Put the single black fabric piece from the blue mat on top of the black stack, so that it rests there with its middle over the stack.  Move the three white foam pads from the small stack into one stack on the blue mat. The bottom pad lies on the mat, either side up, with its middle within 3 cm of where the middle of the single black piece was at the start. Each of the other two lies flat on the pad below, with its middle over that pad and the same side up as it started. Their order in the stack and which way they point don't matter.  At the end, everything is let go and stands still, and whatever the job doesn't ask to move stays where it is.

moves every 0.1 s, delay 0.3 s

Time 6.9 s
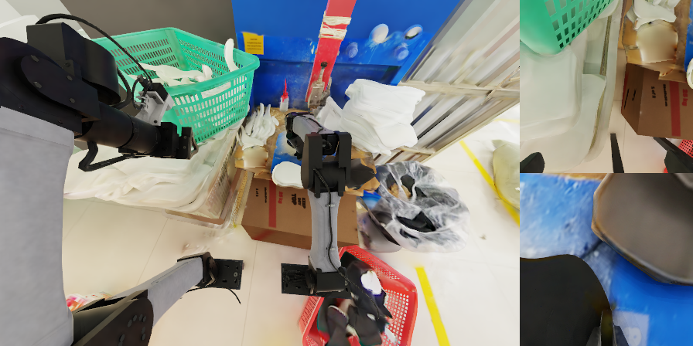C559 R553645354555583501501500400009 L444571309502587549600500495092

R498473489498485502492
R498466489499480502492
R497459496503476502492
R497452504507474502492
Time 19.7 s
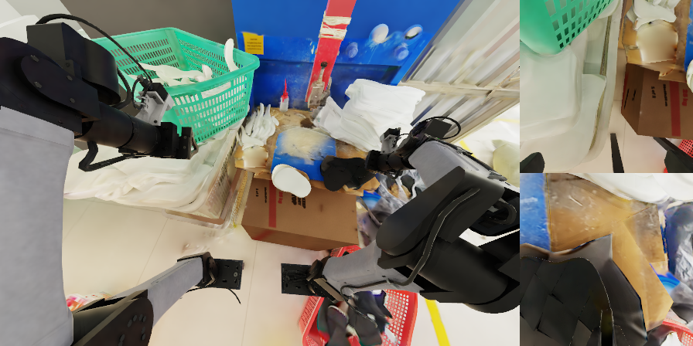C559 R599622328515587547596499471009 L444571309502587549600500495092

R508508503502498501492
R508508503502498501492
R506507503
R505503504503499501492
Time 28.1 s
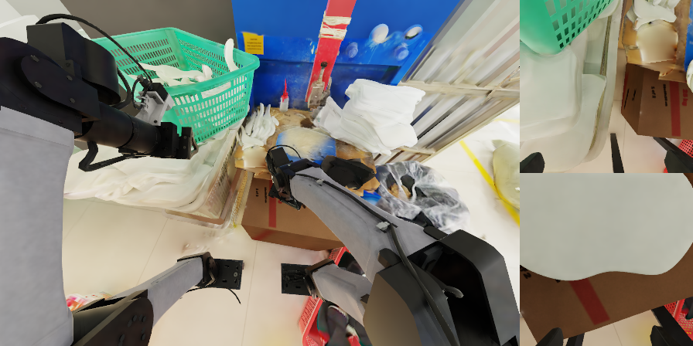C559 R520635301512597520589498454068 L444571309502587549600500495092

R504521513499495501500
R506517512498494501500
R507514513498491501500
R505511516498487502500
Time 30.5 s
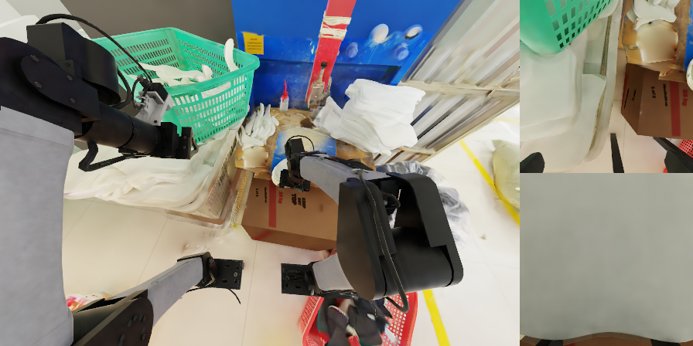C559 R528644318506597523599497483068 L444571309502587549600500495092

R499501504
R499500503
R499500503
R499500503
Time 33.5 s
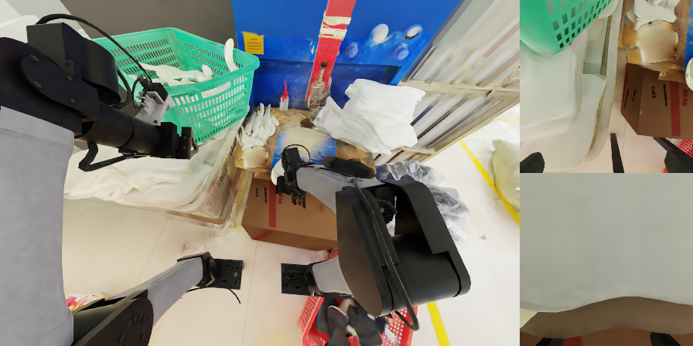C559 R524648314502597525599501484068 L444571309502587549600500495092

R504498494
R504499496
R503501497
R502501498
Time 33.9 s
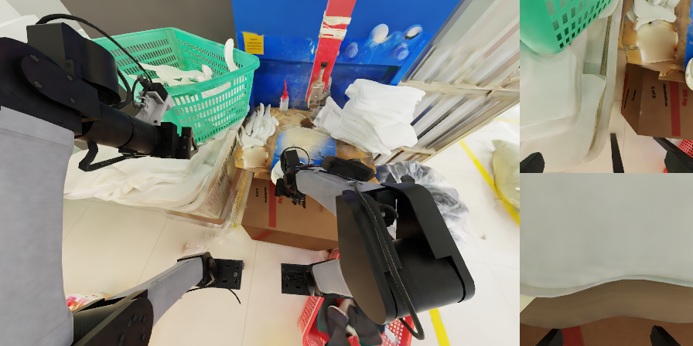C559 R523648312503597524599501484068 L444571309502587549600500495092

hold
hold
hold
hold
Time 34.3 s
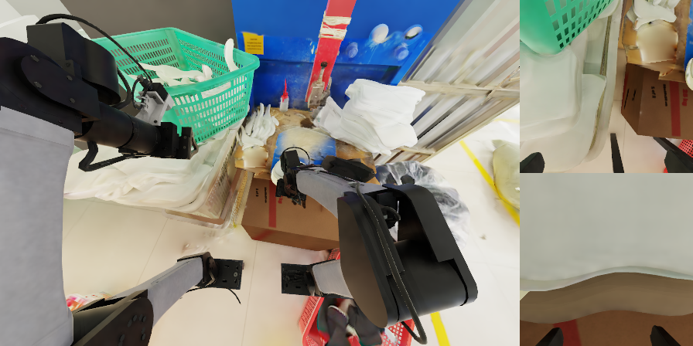C559 R524648311504597523599500483068 L444571309502587549600500495092

R501501503
R501500506
R502500508
R502500510
R501500513
R501500514
R502500516
R504501516
R504501516
R504501516
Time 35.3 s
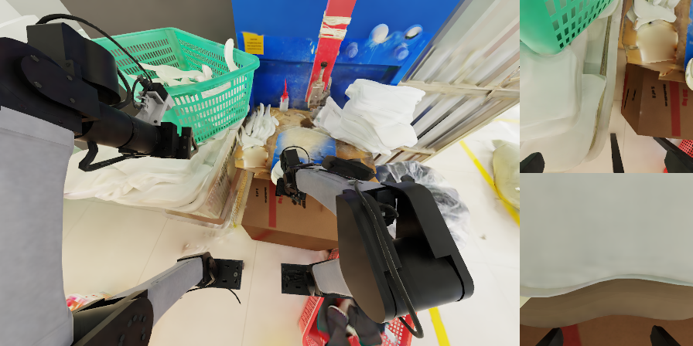C559 R524648312504597523599500483068 L444571309502587549600500495092

R503501516
R503500515
R503500515
R503499516
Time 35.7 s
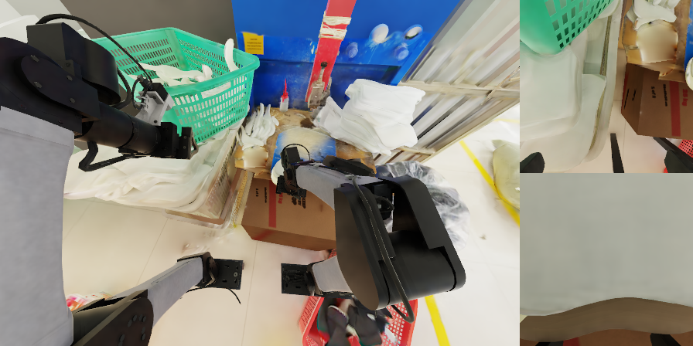C559 R525648314505597523599499483068 L444571309502587549600500495092

R504499516
R504499516
R503499515
R503500516
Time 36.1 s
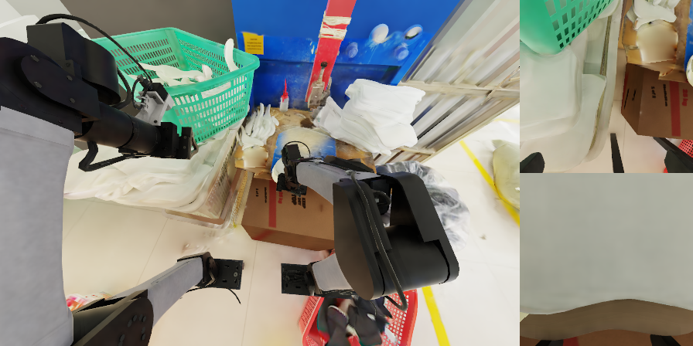C559 R525647317505597524599499483068 L444571309502587549600500495092

R502501513
R503502513
R503502515
R503501516
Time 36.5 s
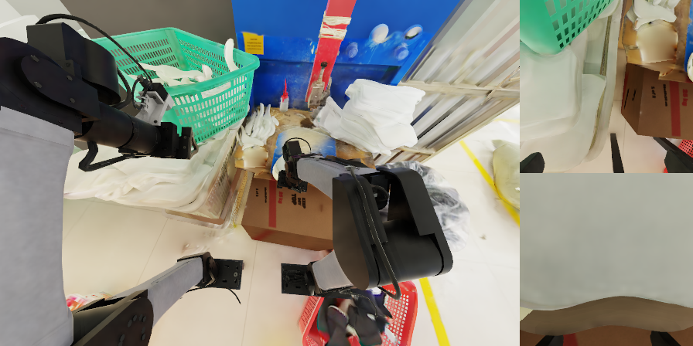C559 R526647319505597523599499483068 L444571309502587549600500495092

R503501518
R503501521
R503501522
R503501522503499502500
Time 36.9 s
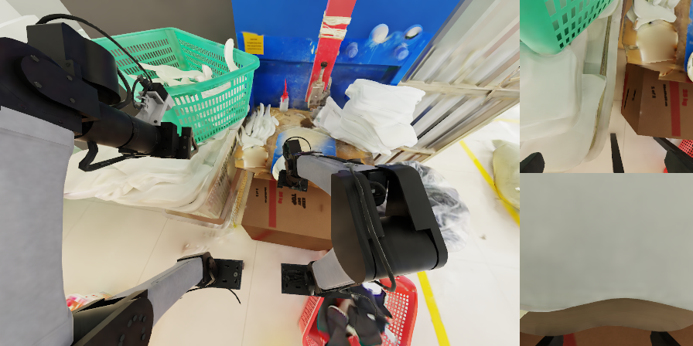C559 R526647319506598521599498483068 L444571309502587549600500495092

R503501522504499502500
R503501522505499502500
R503502522505499501500
R503502522505499501500
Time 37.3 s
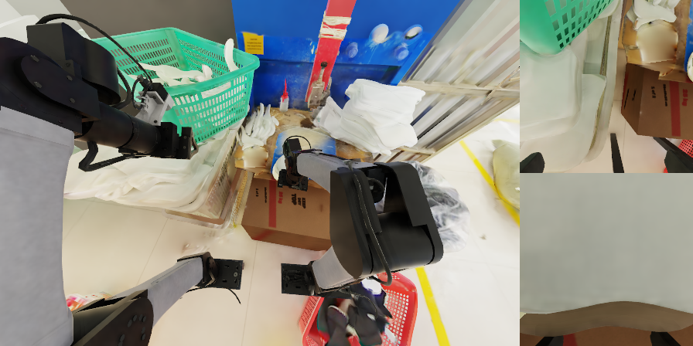C559 R526647319505598518599498483068 L444571309502587549600500495092

R503501522505499501500
R503501522506499501500
R503502522506499501500
R503502522507500501500
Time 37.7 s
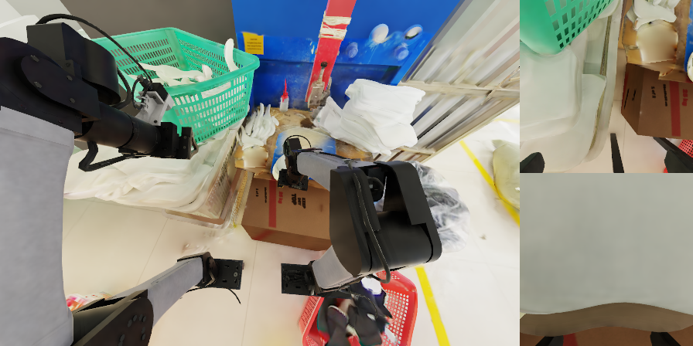C559 R526647319505598517599498483068 L444571309502587549600500495092

R501499513507500501500
R499496504507500501500
R501496509507501501500
R502496514506503501500
R503494520506504500500
R505494524506506500500
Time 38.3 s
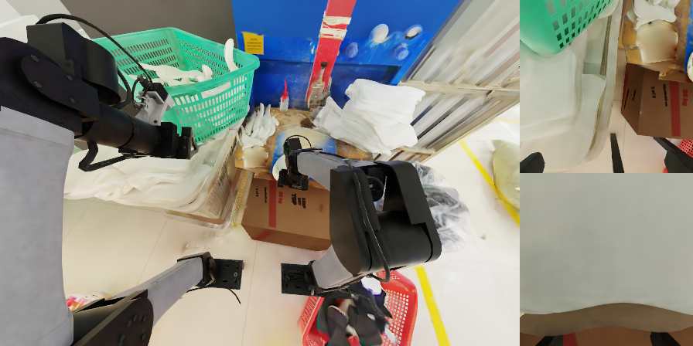C559 R526647319505598517599498484068 L444571309502587549600500495092

R507494529506507500500
R508495532506507500500
R509495536507507500500
R511495541509507500500
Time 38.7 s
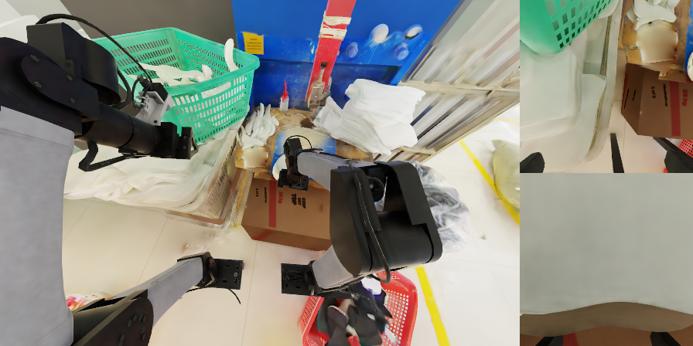C559 R527647319505599516598498482068 L444571309502587549600500495092

R512495545511508499500
R513495548513509498500
R514494551515510498500
R514495551516510498500
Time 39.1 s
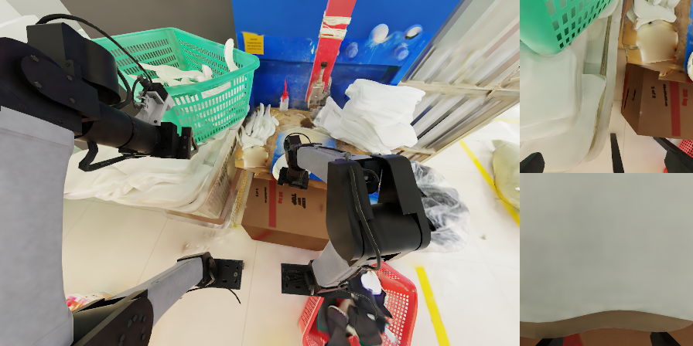C559 R527647319504599510598498479068 L444571309502587549600500495092

R515495554518511497500
R516495557519512497500
R517495560520513496500
R518495562521513496500
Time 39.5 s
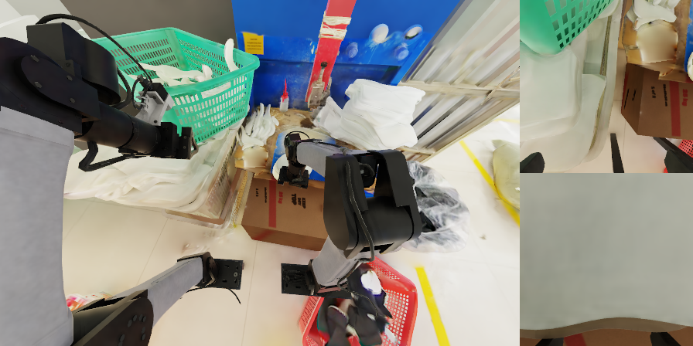C559 R527647319503600505598498479068 L444571309502587549600500495092

R518495562522512496500
R518495562523512496500
R518495562524512496500
R518495562524512496500
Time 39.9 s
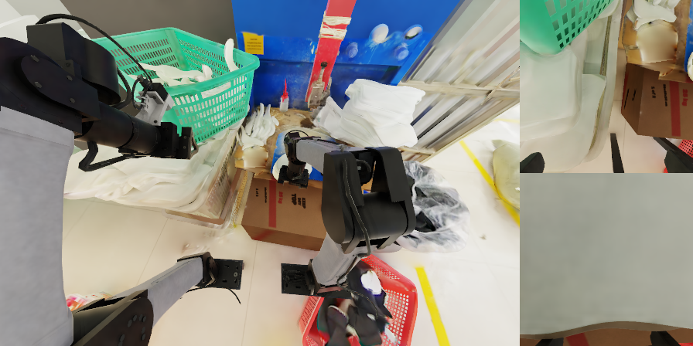C559 R527646319503600501597497478068 L444571309502587549600500495092

R518495562524511495500
R518495562524511495500
R518495562524511495500
R518495562524511495500
R514495552523509496500
R511495541521506496500
R508495532520505497500
R506495526519503497500
R504494521517502497500
R504494520514502497500
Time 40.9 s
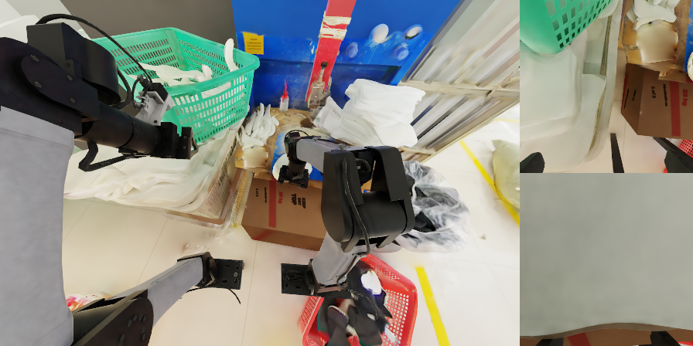C559 R527647319502600501597498477068 L444571309502587549600500495092

R503494516512501497500
R502494513511501497500
R501494510510500498500
R501494507508500498500
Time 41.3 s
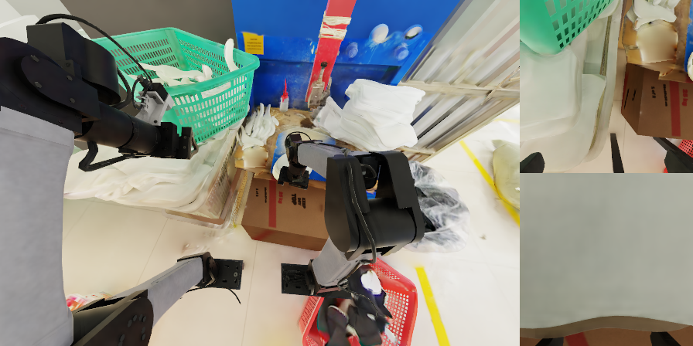C559 R527647319502600506597500477068 L444571309502587549600500495092

R500494504507499498500
R499494501506499498500
R498494499505499499500
R497494499504499499500
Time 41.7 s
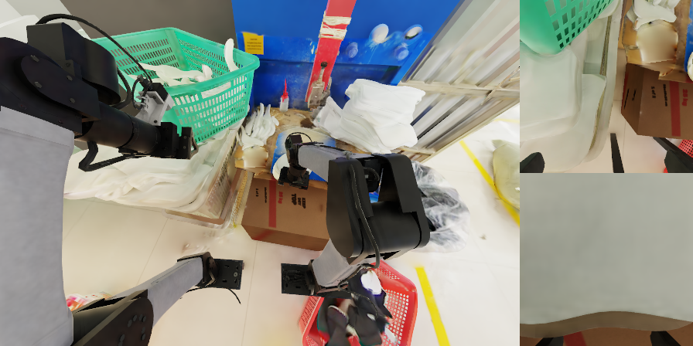C559 R527647319502600509597500477068 L444571309502587549600500495092

R496495500503499500500
R496496500503499500500
R497496500
R497496500
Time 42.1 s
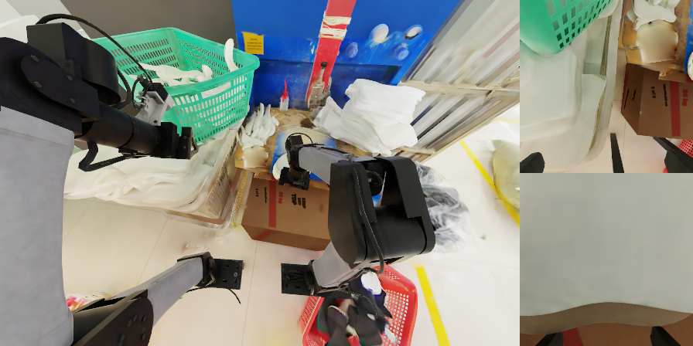C559 R527646319504599511597499477068 L444571309502587549600500495092

R497496500
R497496501
R498497501
hold
hold
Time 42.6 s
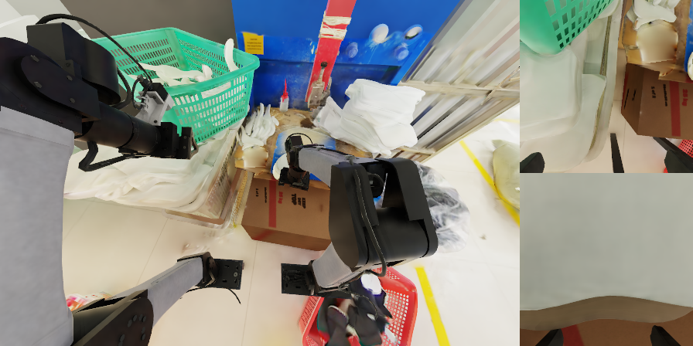C559 R527646319504599512597499478068 L444571309502587549600500495092

hold
hold
R500501503
R501501506
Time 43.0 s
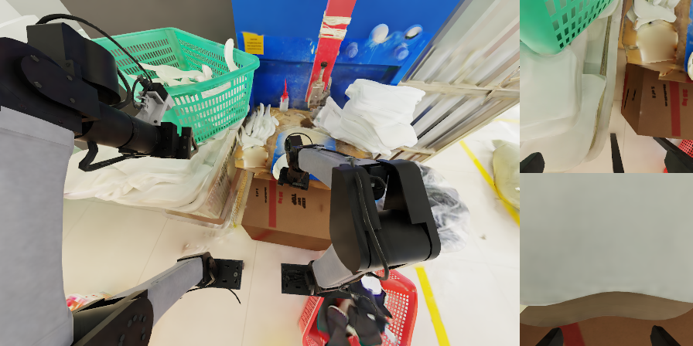C559 R527645319504599514598499478068 L444571309502587549600500495092

R501502507
R502501510
R503501513500501500500
R504501514
R504502515
R504505514498502500500
R505506512497502500500
R506506512497502500500
R508506511497503500500
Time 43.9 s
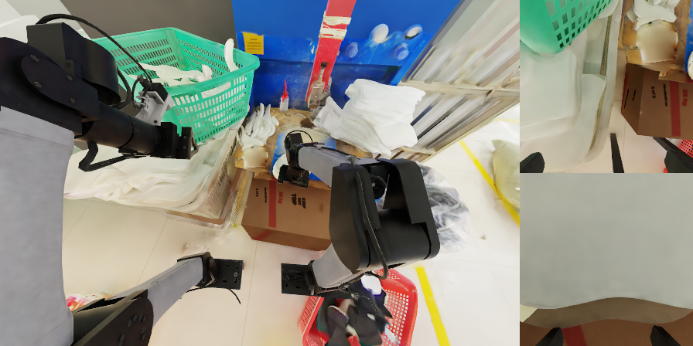C559 R526644322503599516598500478068 L444571309502587549600500495092

R508506510497503500500
R508507510497503500500
R508506510497503500500
R508507510496503500500
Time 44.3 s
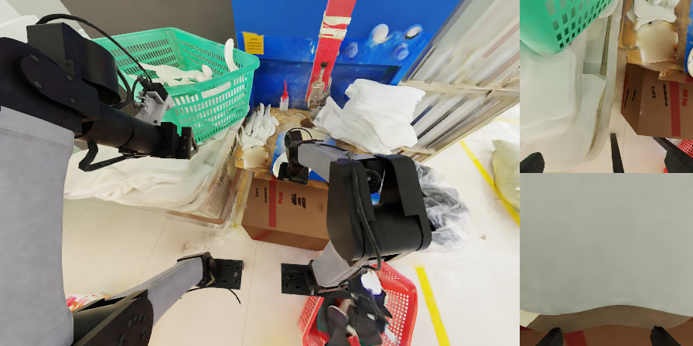C559 R527644325503599517597501477068 L444571309502587549600500495092

R508507510496504500500
R508507510496504500500
R508507507495504500500
R509507507495505500500
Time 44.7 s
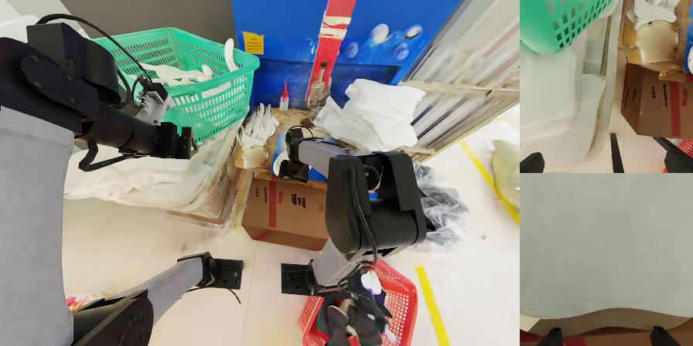C559 R527644328503598518597501476068 L444571309502587549600500495092

R509508506495505500500
R509508505494505500500
R509509504494505499500
R509509505494505499500
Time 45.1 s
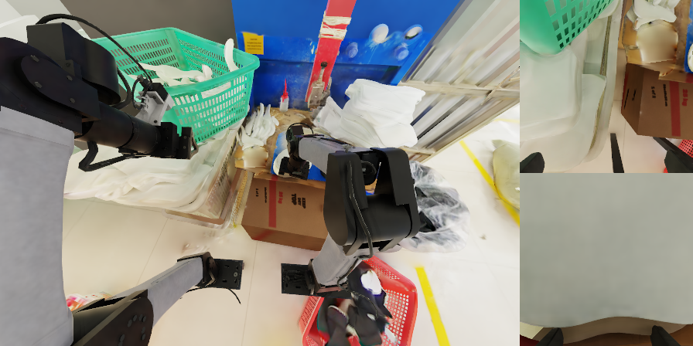C559 R528643331503598519597502474068 L444571309502587549600500495092

R509509504494505500500
R510509504494505500500
R510509505494505500500
R509509504494505500500
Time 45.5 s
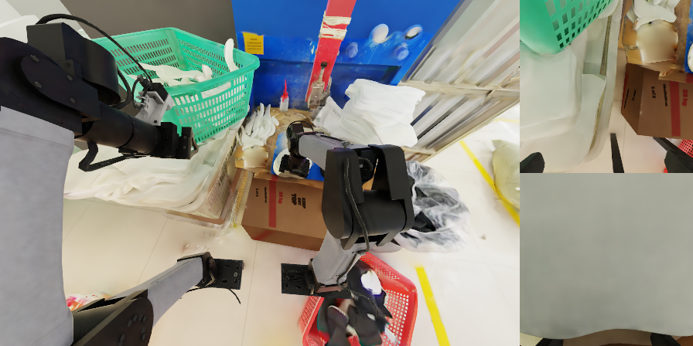C559 R528643334504598519596501472068 L444571309502587549600500495092

R508509502494504500500
R507509498494503500500
R507509497494503500500
R507509497494503500500
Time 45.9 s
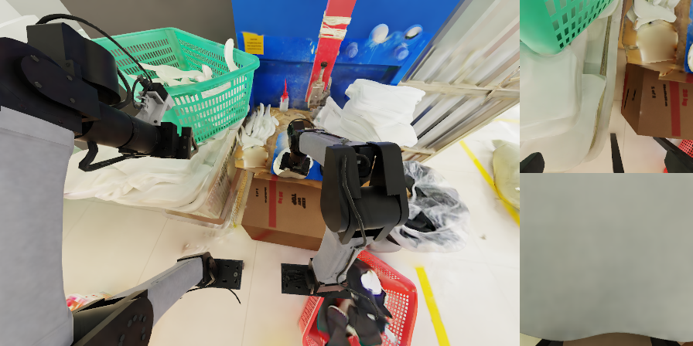C559 R529643336504598519595502470068 L444571309502587549600500495092

R507509497494503500500
R506509497495502500500
R503506497496501500500
R501503497
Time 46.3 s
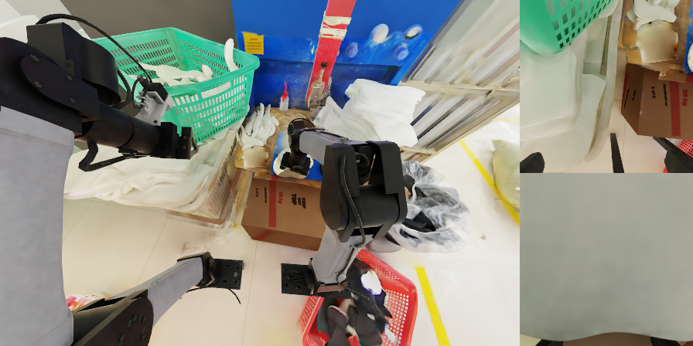C559 R530644336505598517595501469068 L444571309502587549600500495092

R500502497
R500502497
R500502498
R500502498
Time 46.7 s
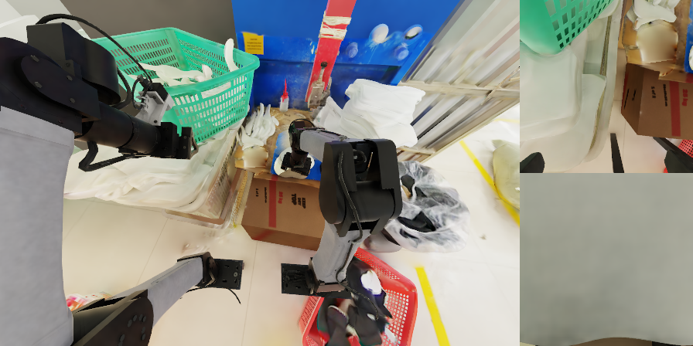C559 R531645336505599515595500467068 L444571309502587549600500495092

R500502498
R500501498
R500502498
R500501498
R500502498
R500502498
R500501498
R500501498
R500501498
R500501498
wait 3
R500491496501499500500
R500481493501497499500
R503471492503493499511
R506460492505488499511
R510459497508482499510
R511461504510478500500
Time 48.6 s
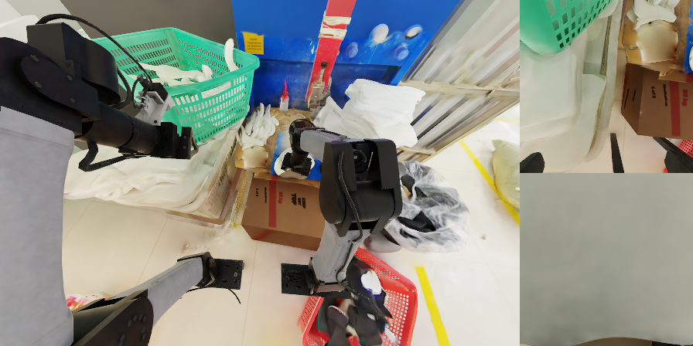C559 R531645335505599513595499468070 L444571309502587549600500495092

R510471507509474500505
R508478509508471501500
R507481510508469501506
R506480511509468502500
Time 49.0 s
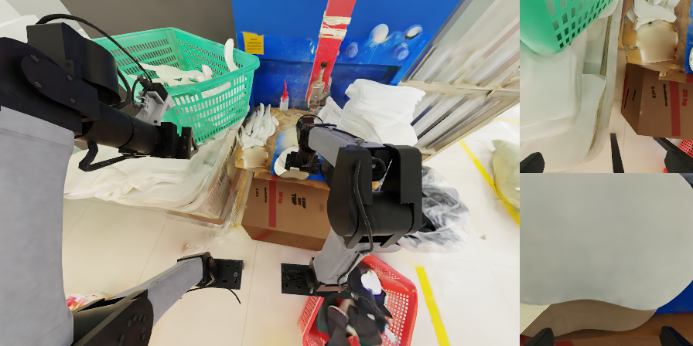C559 R536638333505599514598498480082 L444571309502587549600500495092

R506479513510467502506
R505479515510467502500
R504479517510467502500
R504479521510467502500
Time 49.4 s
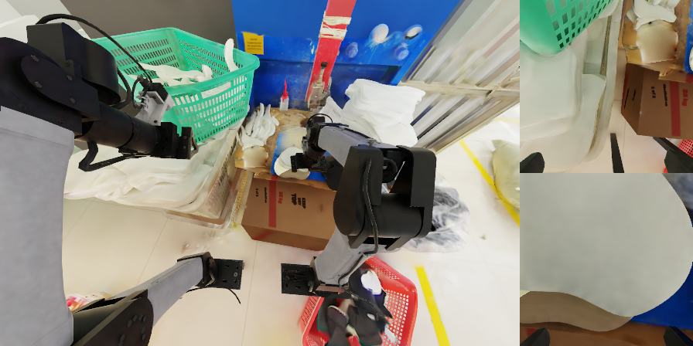C559 R541638332500599514600499504089 L444571309502587549600500495092

R503480525509467502500
R503485525508467502500
R499489519506475502500
R498490517506477502500
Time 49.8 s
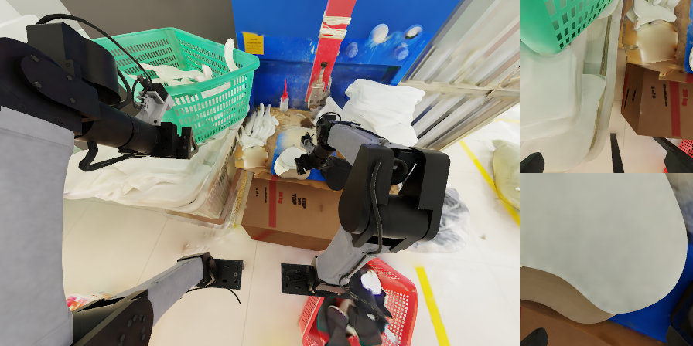C559 R545636334494599515595501531091 L444571309502587549600500495092

R498488517506478502500
R499487520507479502500
R500488519506479502500
R500489517506479502500
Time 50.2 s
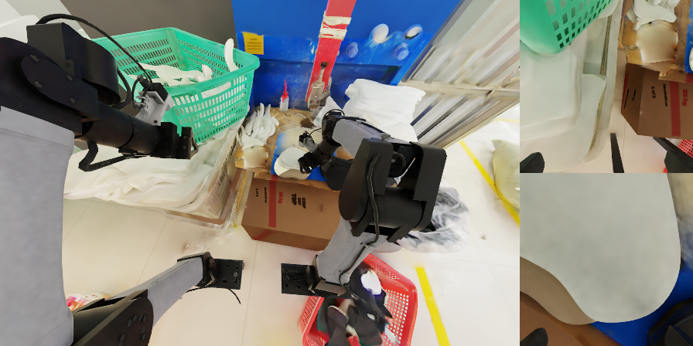C559 R547636336490599513586502551091 L444571309502587549600500495092

R500489517506479502500
R498489515506483502500
R496489513506488502500
R494489511505492502500
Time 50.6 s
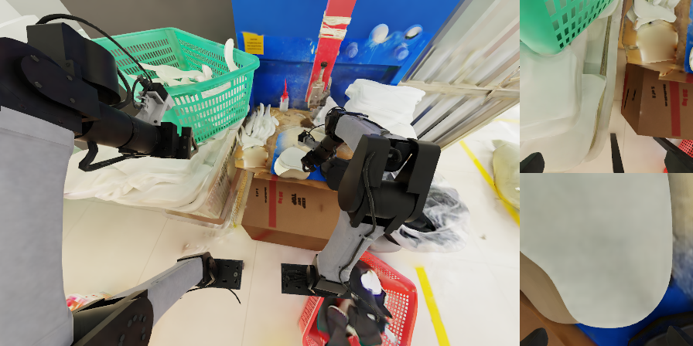C559 R549636339487599511576502565091 L444571309502587549600500495092

R494488511506494502500
R495488512506496502500
R495488513506496502500
R495490511505497502500
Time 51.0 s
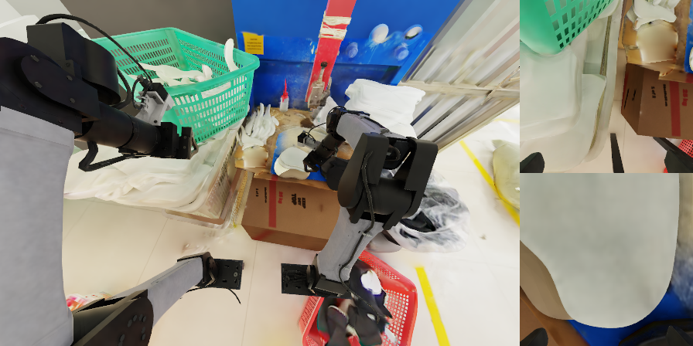C559 R550636340486599510570503572091 L444571309502587549600500495092

R496493508504498502500
R496497503
R498499502
R499499502
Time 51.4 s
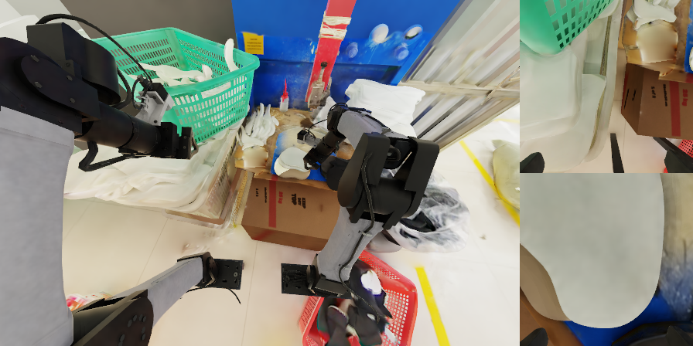C559 R549634342484598513567501574091 L444571309502587549600500495092

hold
hold
hold
R501508501499502501500
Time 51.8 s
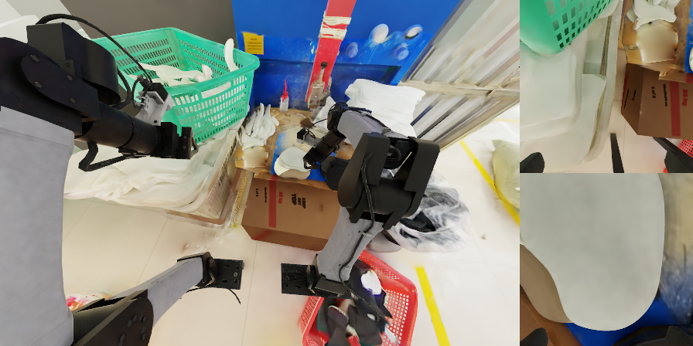C559 R549633342483598513567501574091 L444571309502587549600500495092

R501515500497504502500
R500518500496504502500
R500522500497504502500
R501520501498504501500
R501518501499504501500
R501517499499503501500
R501520497498503501500
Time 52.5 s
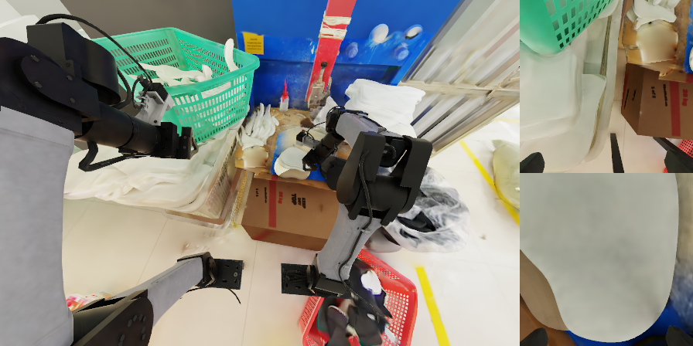C559 R548637342482598511567505574091 L444571309502587549600500495092

R501520497498503501500
R501521497498503501500
R501521497498503501500
R501518497498503501500
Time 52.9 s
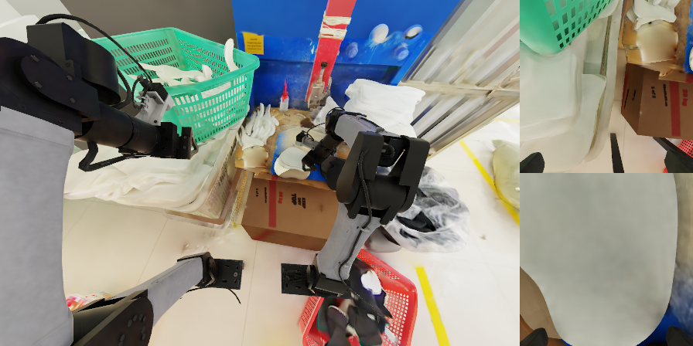C559 R548639343481598512568504573091 L444571309502587549600500495092

R501515497498503501500
R501513497498503501500
R501512496498503501500
R501512495498503501500
